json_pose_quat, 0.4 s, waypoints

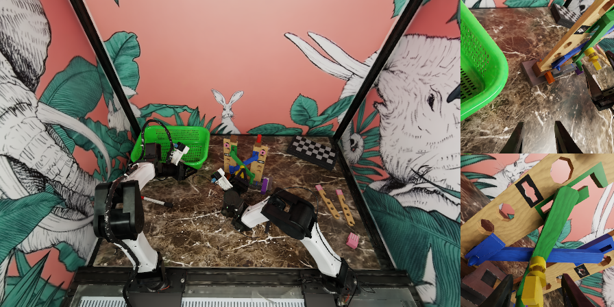R 388 9 134, 97 -26 2, -16 -54 83, 51. L 398 216 142, 38 -76 -53, -63 -63 45, 32. Camera -122 54 879, 64 0 -77, 1 -100 1
{"right": {"position": [0.388, 0.009, 0.134], "rotation": [0.414, 0.658, 0.244, 0.580], "gripper": 0.051}, "left": {"position": [0.398, 0.216, 0.142], "rotation": [0.357, 0.843, -0.237, 0.324], "gripper": 0.032}}

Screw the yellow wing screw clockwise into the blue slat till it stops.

{"right": {"position": [0.384, 0.010, 0.134], "rotation": [0.462, 0.633, 0.299, 0.544], "gripper": 0.036}, "left": {"rotation": [0.358, 0.842, -0.238, 0.325]}}
